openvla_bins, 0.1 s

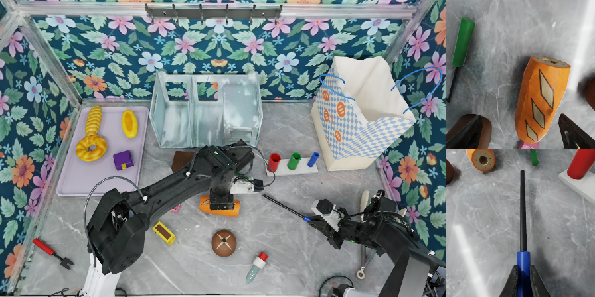R 275 222 815, -65 -1 76, 54 -71 45, 15. L -1 138 820, 5 42 90, 1 91 -43, 81. Camera 853, 1 -53 -85

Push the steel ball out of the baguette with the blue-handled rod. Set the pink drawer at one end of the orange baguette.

128 128 128 128 128 128 10 126 129 128 128 127 128 227
